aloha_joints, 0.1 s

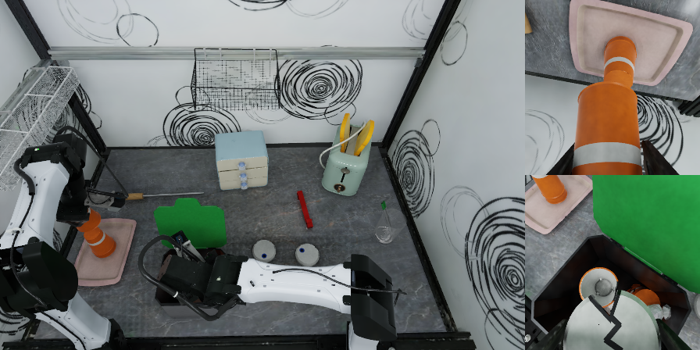R joints 78 99 83 -42 24 36, 157 107 169, 50 38 -78, 59 -81 -2, 74. L joints 13 98 99 -84 -19 92, 309 424 206, 4 32 -95, -98 -16 -9, 54. Camera -132 -48 895, 63 -2 -77, -2 -100 1
[0.221, 1.714, 1.720, -1.474, -0.326, 1.609, 0.60, 1.360, 1.732, 1.452, -0.740, 0.415, 0.622, 0.82]

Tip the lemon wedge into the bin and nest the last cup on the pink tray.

[0.231, 1.757, 1.724, -1.513, -0.335, 1.618, 0.33, 1.365, 1.742, 1.363, -0.660, 0.427, 0.624, 0.66]
